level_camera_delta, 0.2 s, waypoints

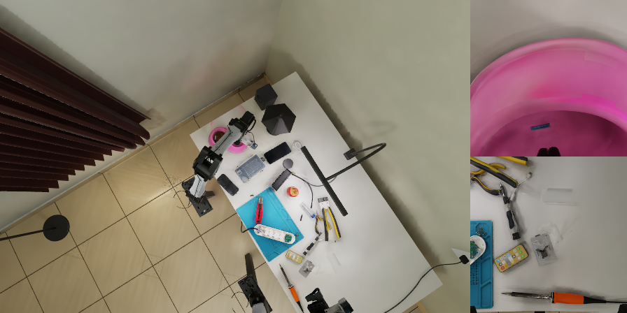R 349 1050 -442, 39 88 26, 53 1 -85, 95. L 4 1325 286, -3 100 0, -58 -1 -82, 4. Camera 1360, -1 99 14, 100 1 0

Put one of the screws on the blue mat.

R500500500 L501473500498499497497
